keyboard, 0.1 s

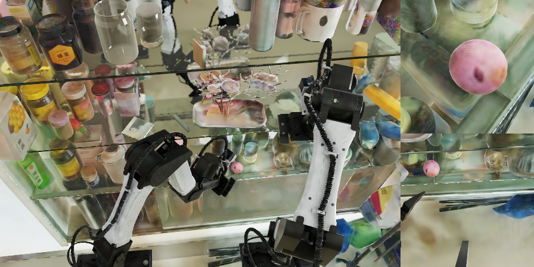R 244 654 523, -5 88 48, 100 2 6, 94. L 81 1012 624, 54 61 57, 72 1 -69, 80. Camera 1058, 0 78 62, 100 1 0

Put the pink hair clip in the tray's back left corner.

L> x2
